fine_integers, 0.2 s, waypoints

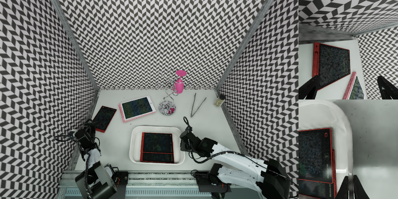R 180 -147 73, 39 17 -90, -5 -98 -20, 8. L 286 477 135, 85 37 -38, 47 -19 86, 90. Camera -108 69 910, 63 1 -78, 0 -100 -1
18024,-14686,7316,-28898,1348,-5877,787,28632,47680,13451,15911,16611,14316,9040

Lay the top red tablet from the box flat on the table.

16886,-14026,6734,-28956,268,-5096,0,28679,44825,14147,18066,16604,12109,9158
